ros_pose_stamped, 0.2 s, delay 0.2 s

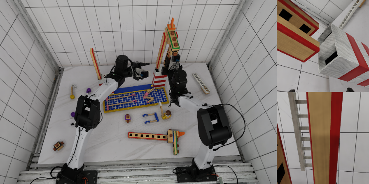R 547 -192 291, 99 9 14, 10 -100 -3, 15. L 556 -84 193, 35 -91 -23, -59 -2 -81, 52. Camera -99 -2 933, 55 -2 -83, -4 -100 0
right_pose: {position: {x: 0.5465, y: -0.1918, z: 0.2907}, orientation: {x: -0.657, y: -0.021, z: -0.752, w: 0.045}}
right_gripper: {position: 0.0154}
left_pose: {position: {x: 0.5555, y: -0.0844, z: 0.1926}, orientation: {x: 0.363, y: -0.697, z: 0.615, w: 0.067}}
left_gripper: {position: 0.0525}

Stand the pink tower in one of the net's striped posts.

right_pose: {position: {x: 0.5474, y: -0.1911, z: 0.2825}, orientation: {x: -0.670, y: -0.026, z: -0.740, w: 0.041}}
right_gripper: {position: 0.0000}
left_pose: {position: {x: 0.5557, y: -0.0843, z: 0.1927}, orientation: {x: 0.363, y: -0.697, z: 0.615, w: 0.066}}
left_gripper: {position: 0.0535}
